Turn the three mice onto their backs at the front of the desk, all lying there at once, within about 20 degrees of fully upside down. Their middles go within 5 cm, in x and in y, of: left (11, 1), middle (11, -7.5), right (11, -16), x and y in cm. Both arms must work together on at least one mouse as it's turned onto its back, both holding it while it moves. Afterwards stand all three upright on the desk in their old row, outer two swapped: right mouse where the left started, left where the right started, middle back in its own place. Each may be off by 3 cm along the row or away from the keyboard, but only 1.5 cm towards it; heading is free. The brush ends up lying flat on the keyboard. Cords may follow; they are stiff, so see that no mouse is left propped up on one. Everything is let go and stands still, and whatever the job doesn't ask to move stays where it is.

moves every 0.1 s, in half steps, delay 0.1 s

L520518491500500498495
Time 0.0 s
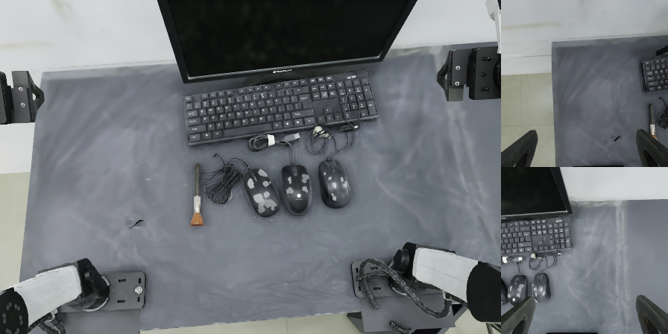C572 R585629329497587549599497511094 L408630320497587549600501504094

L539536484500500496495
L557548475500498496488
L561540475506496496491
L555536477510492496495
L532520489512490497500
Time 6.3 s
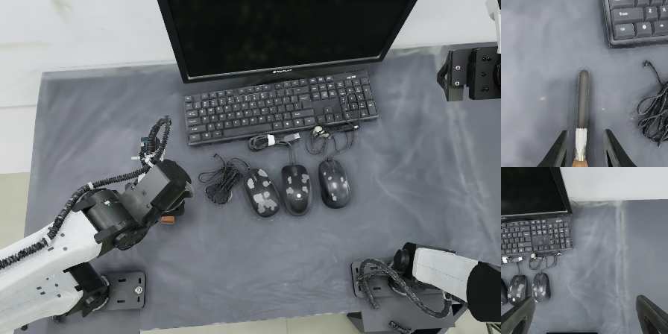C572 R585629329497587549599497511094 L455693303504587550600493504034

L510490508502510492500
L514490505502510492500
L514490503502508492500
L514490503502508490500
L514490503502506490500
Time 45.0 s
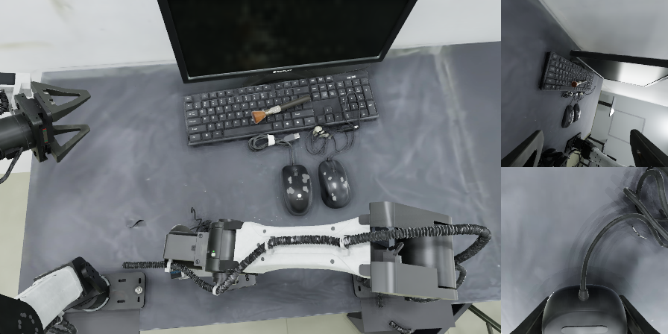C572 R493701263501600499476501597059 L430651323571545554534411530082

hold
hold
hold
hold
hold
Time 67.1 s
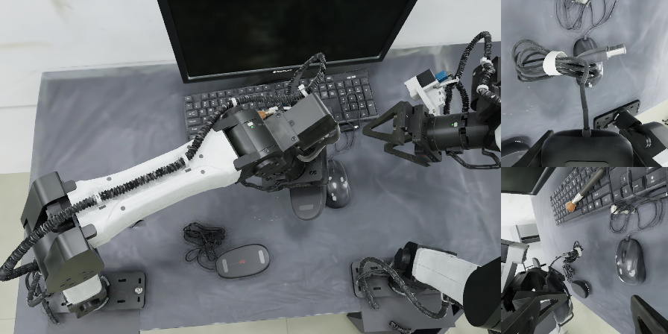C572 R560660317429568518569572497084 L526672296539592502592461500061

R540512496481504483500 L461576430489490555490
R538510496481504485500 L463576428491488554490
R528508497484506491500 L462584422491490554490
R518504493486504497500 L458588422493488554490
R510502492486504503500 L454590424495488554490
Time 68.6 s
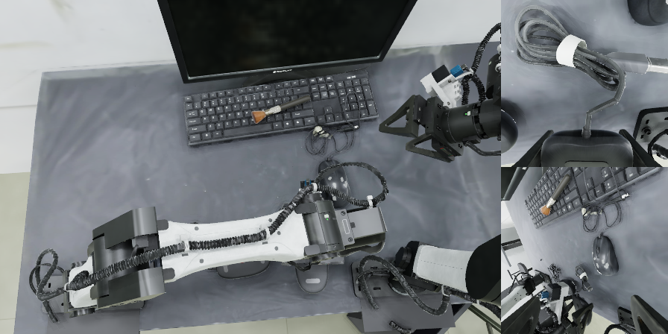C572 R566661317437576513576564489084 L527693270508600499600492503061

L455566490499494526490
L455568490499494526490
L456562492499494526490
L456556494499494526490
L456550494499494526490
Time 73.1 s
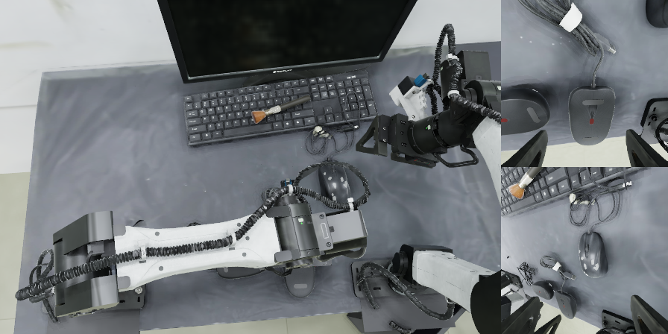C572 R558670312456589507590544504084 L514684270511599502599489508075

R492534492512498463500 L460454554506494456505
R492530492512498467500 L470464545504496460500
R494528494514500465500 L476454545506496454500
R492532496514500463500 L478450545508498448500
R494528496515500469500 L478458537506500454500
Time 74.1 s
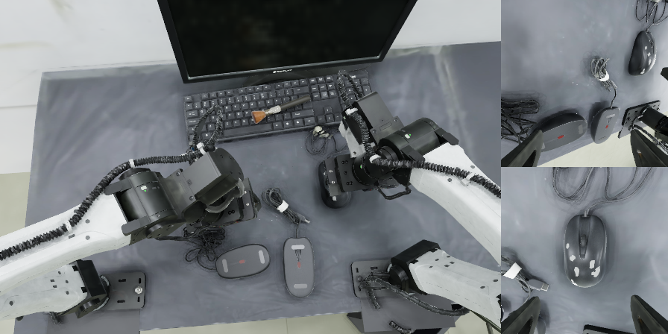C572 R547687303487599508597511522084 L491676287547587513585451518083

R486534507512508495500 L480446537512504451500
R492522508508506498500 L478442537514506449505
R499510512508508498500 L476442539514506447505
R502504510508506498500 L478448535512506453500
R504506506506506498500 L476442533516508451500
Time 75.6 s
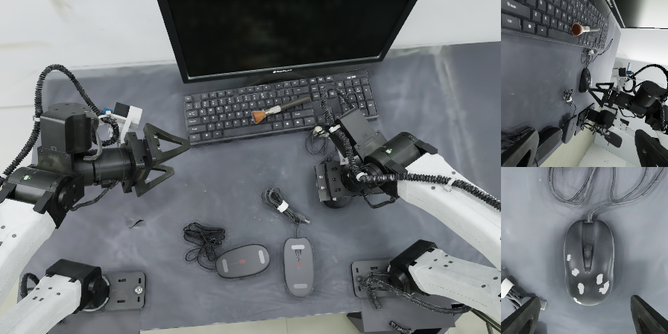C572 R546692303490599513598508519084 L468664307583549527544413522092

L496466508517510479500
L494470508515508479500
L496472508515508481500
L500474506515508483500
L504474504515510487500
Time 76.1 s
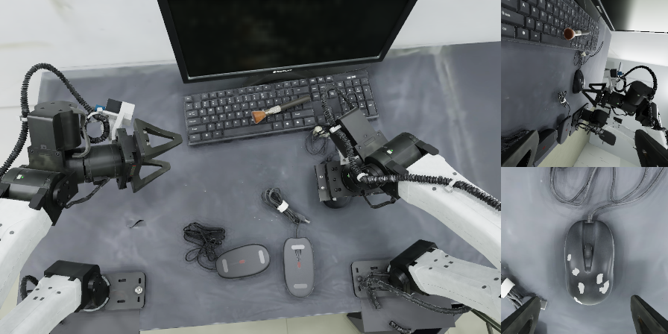C572 R545691303489598514598508519084 L466663309586543529538410520092

L504476502514510489500
L504476502514508489500
L504476502514508489500
L504474502514506489500
L504478502512506491500
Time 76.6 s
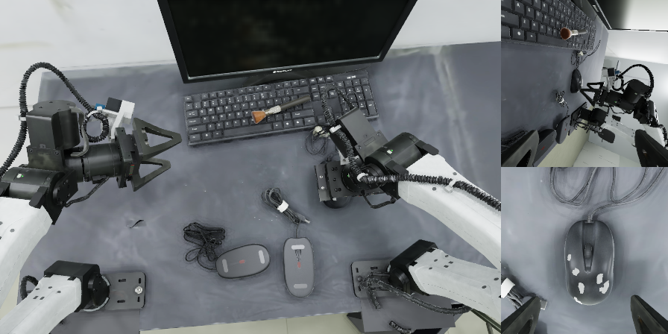C572 R545691303489598514598508519084 L466661309587540528536409517092

L504486500508504494500
L502492498504504496500
L500496498
hold
hold
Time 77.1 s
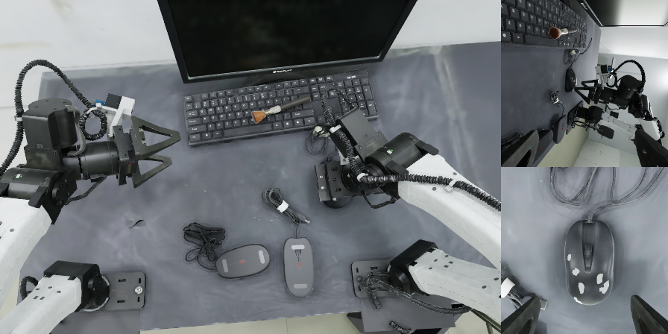C572 R545691303489598514598508519084 L467660309589536527534407513092

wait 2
R502510500496500496500
R502522498490498492500
R502534498486498491500
R502542498483498489500
R500538502486498491500
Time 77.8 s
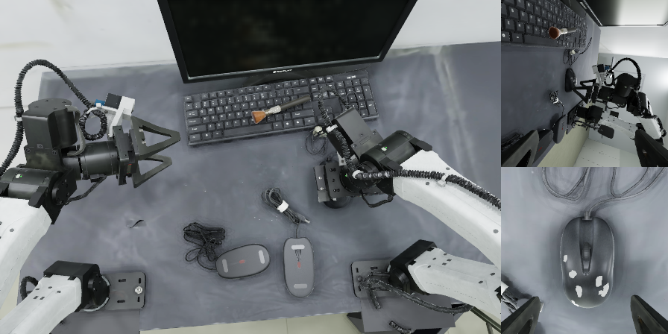C572 R546695302493599508598505519084 L467659309589536527534407513092

R498528504490498492500
R498524504492498494500
R498520506492500494500
R496522506492500494500
R496522506492498494500
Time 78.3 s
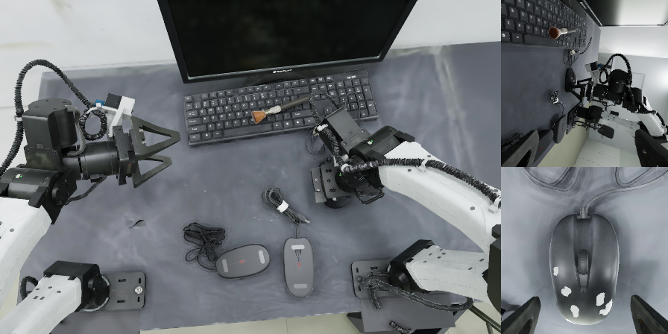C572 R546700302497600502598503519084 L467659309589536527534407513092

R496520508492498494500
R494514508
R494508510
R494502510
R492500510
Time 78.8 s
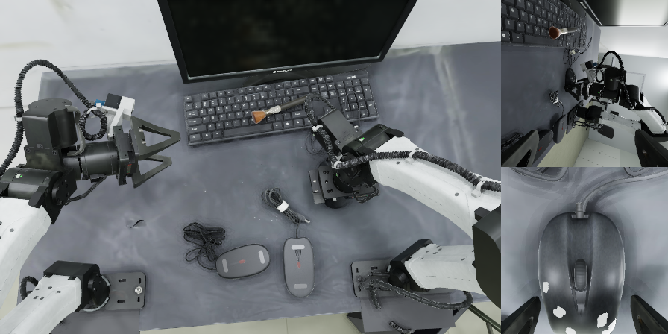C572 R546702302499600499598501519084 L467660309589536527534407513092

R494500510
R494500510
R494498510
R494498508
R498498506
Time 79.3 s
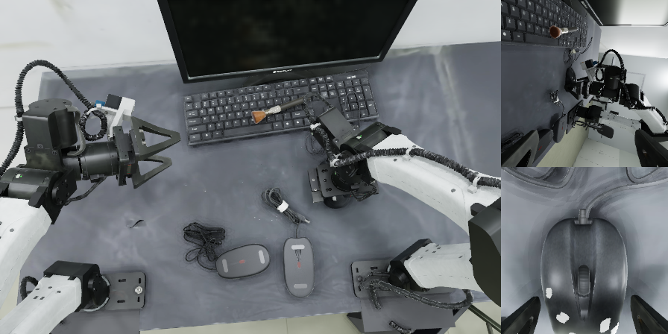C572 R546702303499600499598501519084 L467660309589536527534407514092

hold
hold
hold
hold
R500500500500502500464
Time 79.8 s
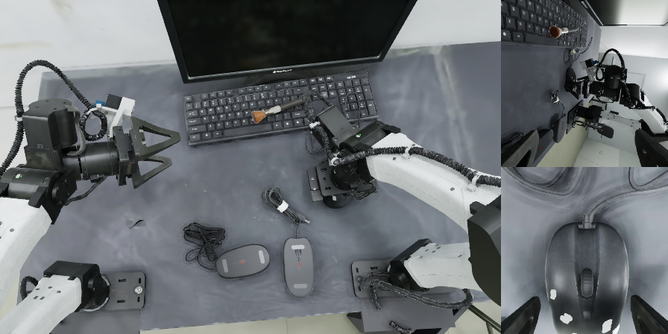C572 R546702303499600499598501520084 L467660309589536527534407514092

R500500500500502500464
R500500500500502500482
R500500500500502500488
R500500500500502500488
R500500500500502500488
R500478500508502506490
R500456500517500511490
R494426500519502523490
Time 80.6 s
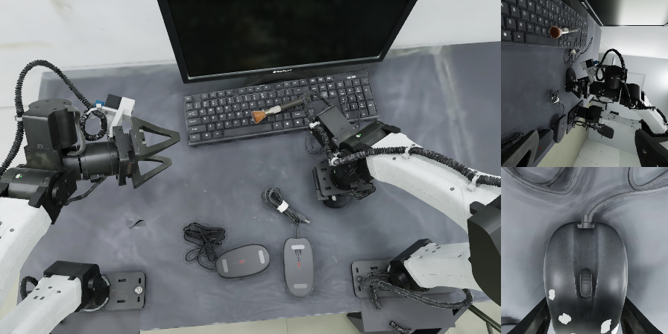C572 R545701304498600501598502520062 L467660309589537527534407514092

R490408494518502533490
R493426486507500530490
R483428481496498536490
R471426477490496545490
R459426476488494553490
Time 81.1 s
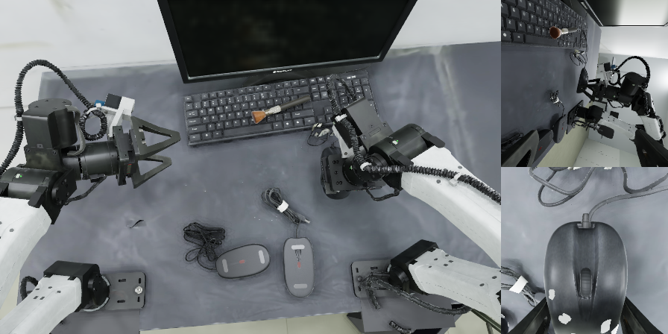C572 R544686305480597510597518517062 L467660309589536527534407514092

R449430474491492558490
R443440471489490563490
R439444471489490565490
R437444473491492566490
R435444475493492568490
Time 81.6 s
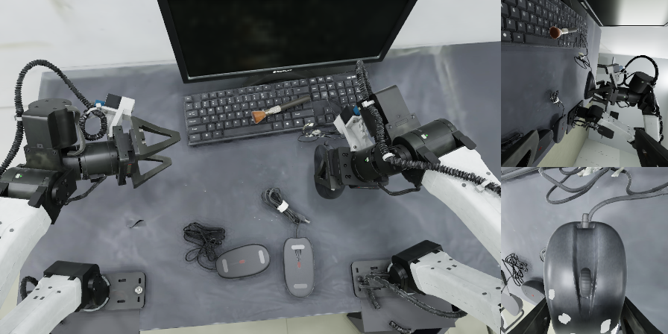C572 R537677302451587503587548514062 L467660309589536527534407514092

R435444477495492570490
R435448477493492570490
R435444479493494570490
R435440481495494572490
R435436483497496572490
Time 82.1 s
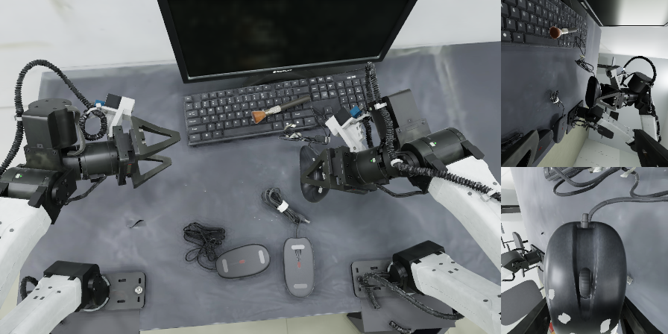C572 R528671299425566498566575511062 L467660309589536527534407514092

R437432485497496574490
R439430487497494572490 L518498497502500496500
R443428487499492570490 L536496492504500492500
R447428484501490564490 L564494489507500484500
R453428484503490560490 L581494482509500478500
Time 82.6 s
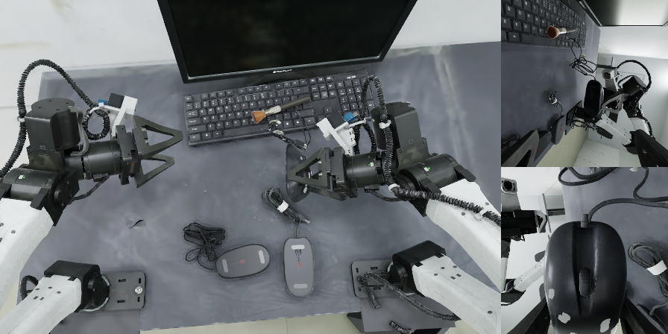C572 R520666298408538499538592503062 L471659308590535526532406513092

R465434486506490548490 L562492493507496480500
R473436485510490542490 L562480501509492476500
R475438483512490539490 L570472505513490471500
R481448481512488535490 L568480497511494473500
R483452479512488533490 L566484499509492474500
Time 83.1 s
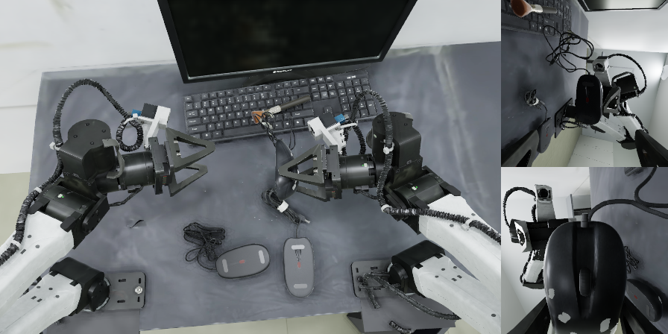C572 R515661298402519499519598500062 L486660303594524523523403510092

R485454481511488530490 L558478503511490473500
R485462479511488526490 L556478499511492473500
R489466478511490524490 L546480500509492476500
R493472478511490520490 L530480501509490480500
R495474478513492517490 L524480499509492482500
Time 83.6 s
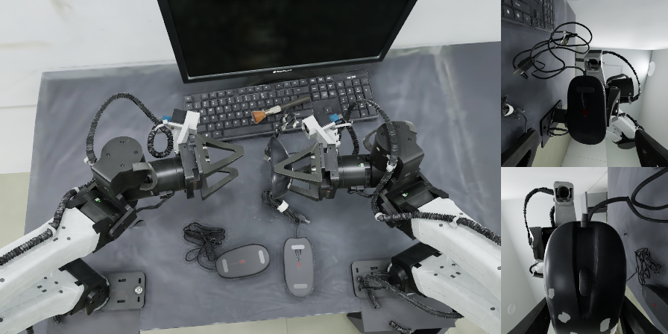C572 R512657298400509499509600499062 L497659303596515525513401507092

R497476480513492513490 L522484497507494482500
R497480480513492513490 L520492495505496484500
R499486480511492512490 L518494493503496486500
R499488480509492512490 L516492491503496486500
R499488480510494510490 L516492489503496488500
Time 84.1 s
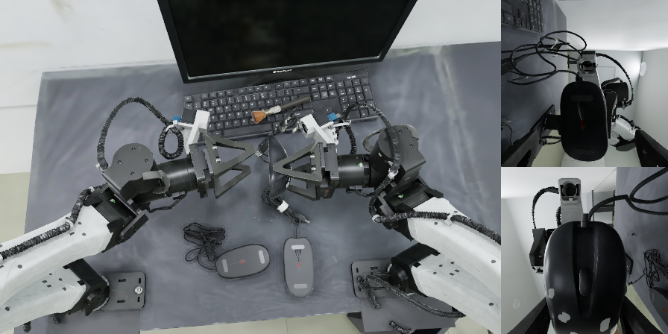C572 R511656298400504498504600500062 L501657303596509527508400504092

R499486480510494510490 L516496489503498488500
R499488480510494510490 L510496492502498490500
R501490482510494508490 L504496494502498490500
R501492482510494508490 L500494492502498492500
R503492482510496506490 L500494492502498492500
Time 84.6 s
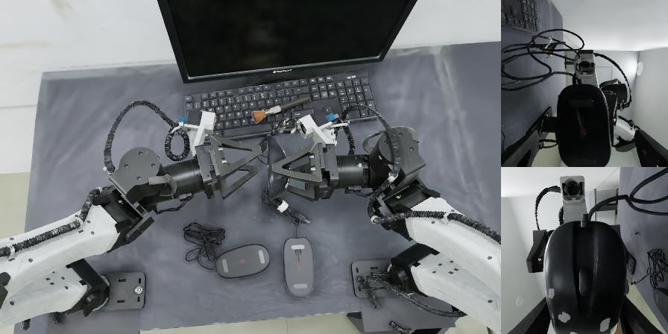C572 R511655297400502497502600500062 L503657303596506527506400503092

R503492484508496506490 L500498490502498492500
R501490488508496506490 L500498490502498492500
R502488492508496506490 L498500492
R502490494506496504490 L498498496
R502496496 L500494498
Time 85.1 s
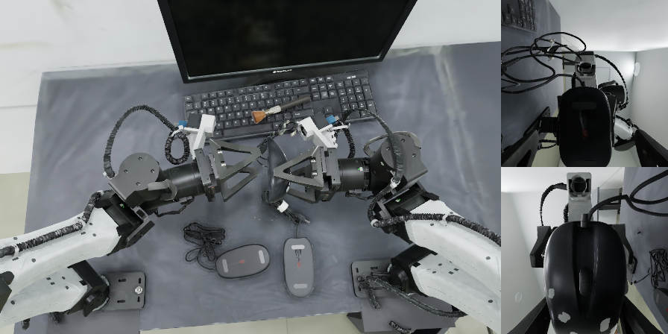C572 R511654296400500495500600504062 L503657302596504528503400503092

L500494498
hold
hold
L500504500
hold
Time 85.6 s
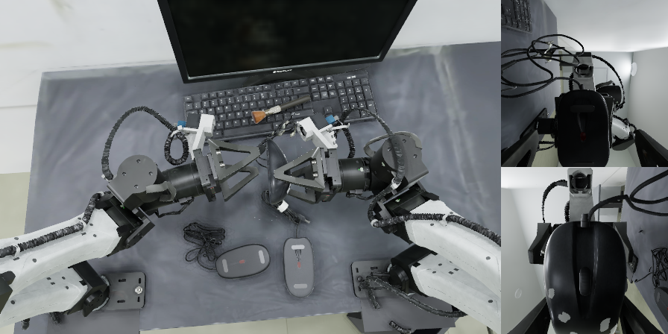C572 R511654295400500494499600505062 L504656302596502528502400502092

hold
L518504503498504502500
L534504506498506502500
L545498510500508502500
L539476512504506496500
L533464512508506494500
L529468511508506494500
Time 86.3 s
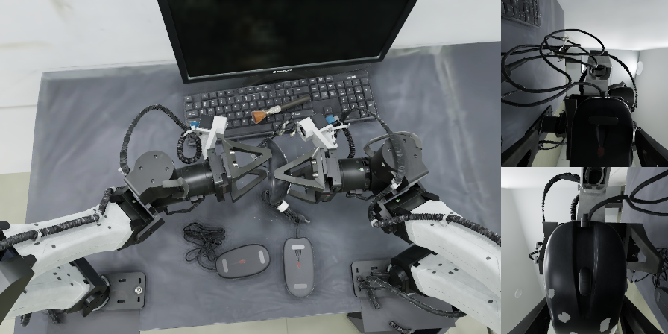C572 R511654295400500494499600505062 L509660303597507525505400506092

L530472509506506494500
L530472507506506494500
L528472505506506494500
L528470507508506494500
L526470507506506494500
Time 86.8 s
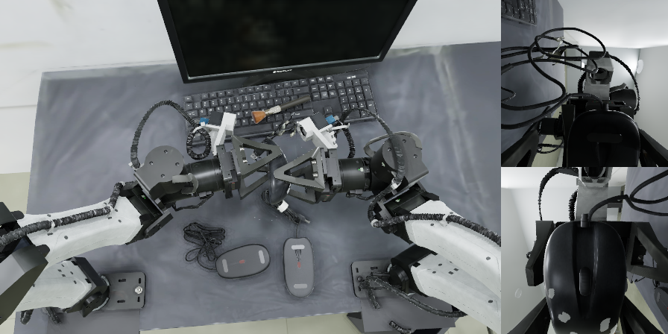C572 R511654295400500494499600504062 L512660304597507523506400506092

L522470505506506494500
L516470503506504494500
L514472501506504494500
L512474501506504494500
L512474503506504494500
L512474503506504494500
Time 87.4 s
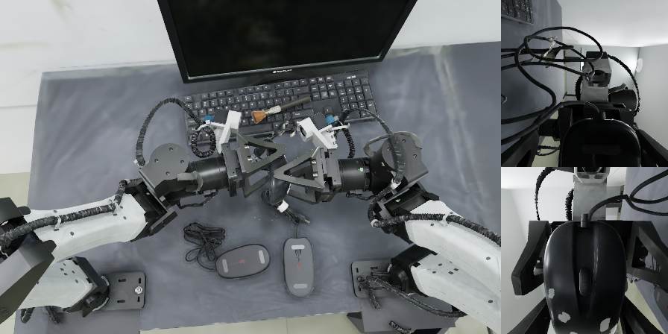C572 R511654295400500494500600504062 L514659305597506523505400505092

L508476502506504496500
L504486500
L502494498
hold
hold
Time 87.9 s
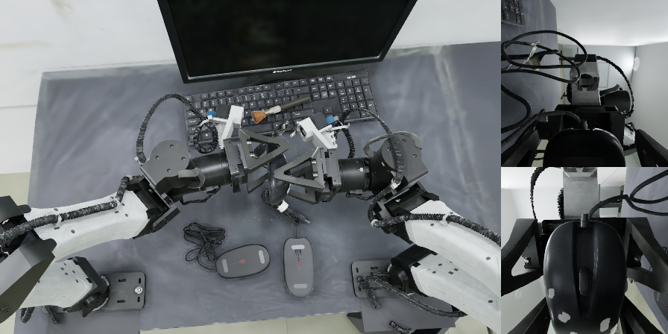C572 R511654295400500494500600504062 L515657305597503523503400503092

hold
hold
hold
L500502500500500500460
L500502500500500500460
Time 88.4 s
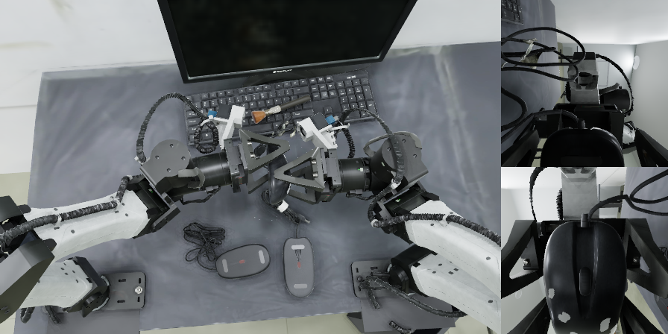C572 R511654295400500494500600504062 L515656305598503522503400503074

L498502500500500500474
L498498500500498500490
L498498500500498500490
L498498500500498500491
R498502500500502498524
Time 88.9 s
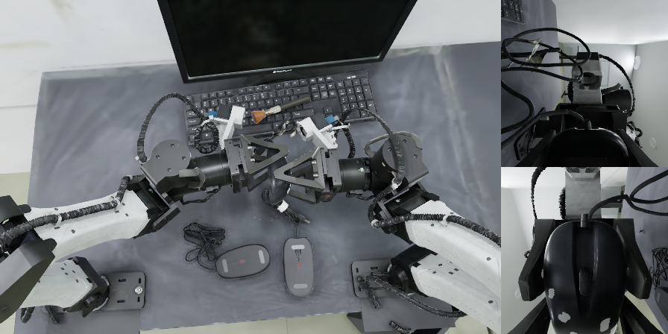C572 R511654295400500494499600505062 L515657305598504522503400503058

R498502500500502498524
R500502502500502500516
hold
hold
hold
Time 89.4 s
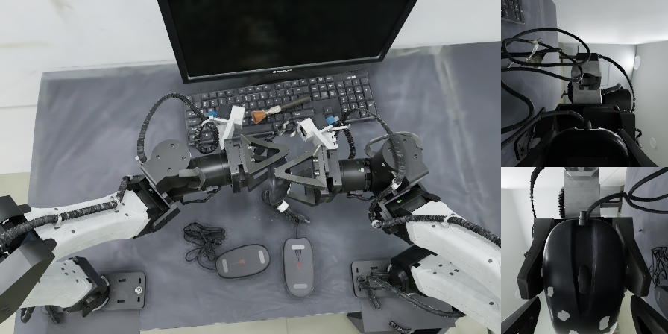C572 R511654295400500494500600504084 L515657305598504522503400503058

R516500505504510502500
R534500506508518504500
R560498509514528503500
R579492516518536503500
R563496515512528501500 L500504502
R555508517500518494500 L500504502
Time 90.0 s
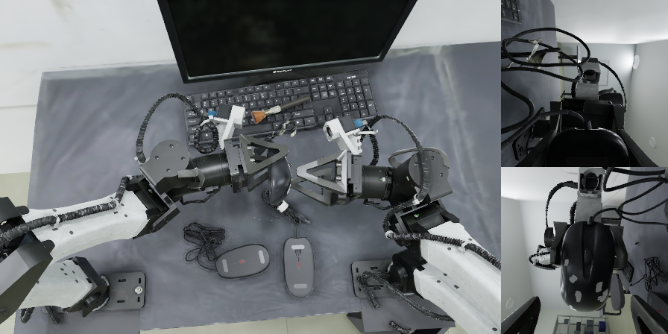C572 R523651297401496513498599516084 L515656305598503521503400503058

R549516520489510486500 L500504502
R553516522485508483500 L514508501502504508490
R547500514487504485500 L530512501507506516490
R538494506489498486500 L554514501513512527490
R534500502487496487500 L570516503518516537490
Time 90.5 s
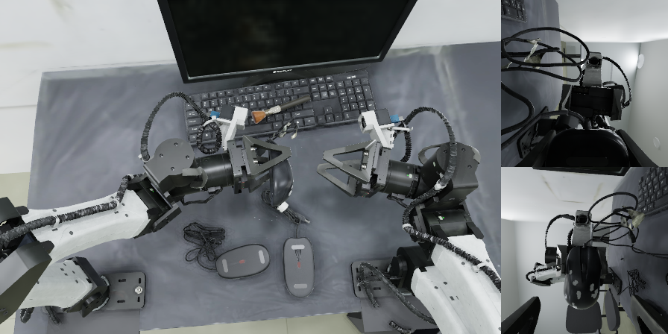C572 R533653304404505526508599511084 L518656304598508519508400500058

R532502499487496489500 L578532506518518545490
R532500497488496491500 L576558506516518553490
R532502497488496493500 L574578505515516557490
R532500495488498493500 L570582503515516559490
R534496496490498494500 L570578503515516559490
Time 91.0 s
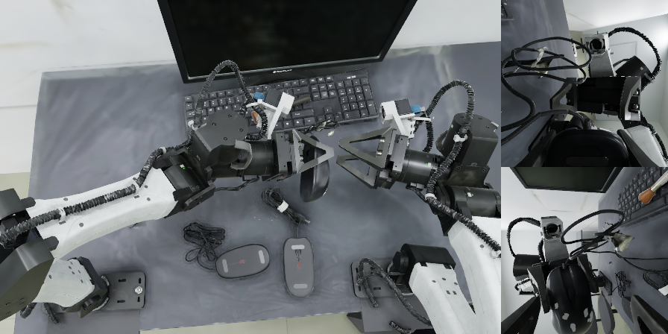C572 R541654309406517531519598505084 L534656304595528510530406484058

R538492496490500494500 L568572505517516559490
R550488504488504491500 L562572505517514557490
R560484509487508487500 L554574503515514555490
R552484506487506489500 L536574502510510548490
R554488505485508487500 L530572503508510546490
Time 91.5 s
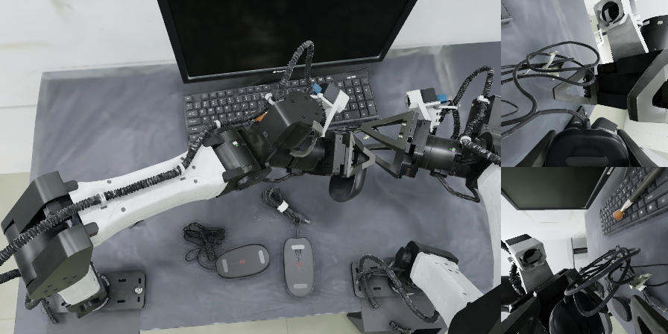C572 R553654316411528536529596498084 L549659305586551506550420468058

R556492507481510485500 L530568505508510544490
R567490517481514483500 L536562504510510544490
R571488523481516483500 L534562500510512544490
R573490525477516483500 L530566497508512546490
R573492527477516483500 L524570497508510546490
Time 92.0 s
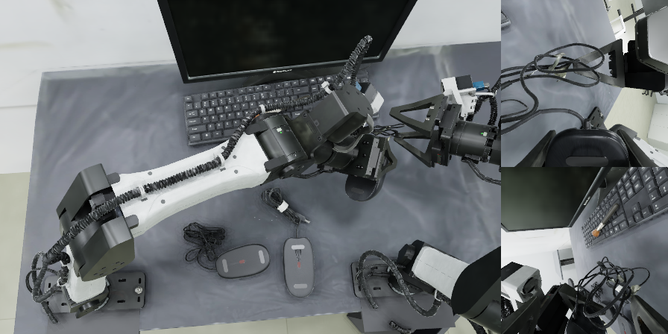C572 R567654322421543543543590488084 L558661306575566506561433458058

R573494527475518483500 L510578492506510546490
R573494527475520485500 L495586484506510550490
R573494527475520485500 L487588481506508550490
R569494525475522489500 L473594469509510554490
R563496521476520491500 L456602458509510560490
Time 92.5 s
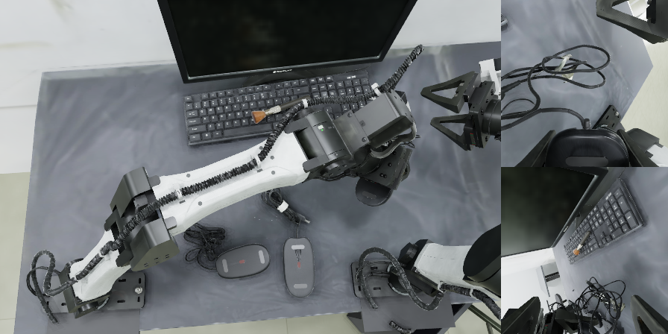C572 R583654330434559547555580477084 L562666303561579507570450449058

R541498510478516497500 L446608452511512564490
R520496501482512503500 L442608451511512566490
R504496492486508507500 L440614455511510564490
R500492492488506509500 L438620459511508562490
R498490492490506510500 L443608471509504554490
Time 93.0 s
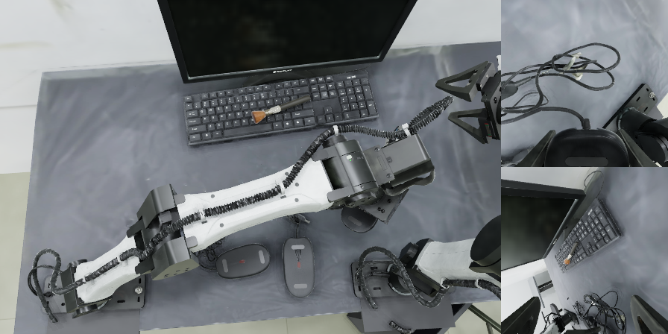C572 R588655332440565547558576470084 L556677292537592510576476439058

R498490494492506510500 L449608478506502548490
R498492494492504510500 L451606484504500542490
R496494496494502508500 L453606488502500540490
R496496498496500506500 L451606488500498538490
R496496500 L451606490500498538490
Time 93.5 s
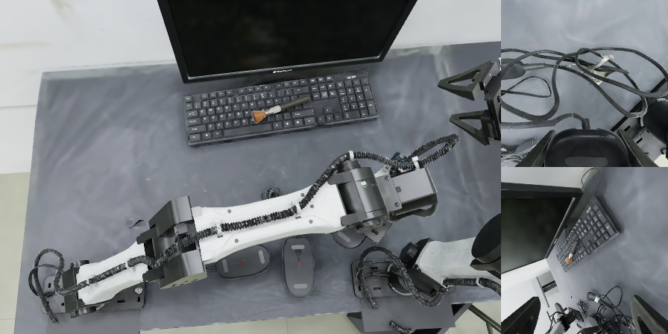C572 R589654331439565545555576465084 L553684287527595514576488436058

R496496500 L452600492498498536490
R498496502 L456598498498496534490
R498496502 L454600502498496534490
R498496502 L454602502498494534490
R498498502 L454604504498494534490
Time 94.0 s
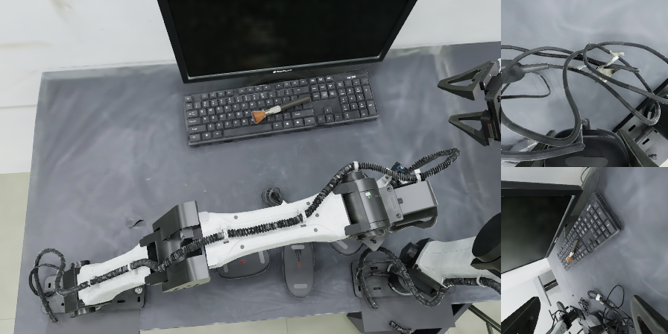C572 R588654331438565545554576465084 L553688285523596514575491435058

L454604504498494534490
L452606508498494534490
L456590508497494530490
L462570508497494524490
L466558508497494522490
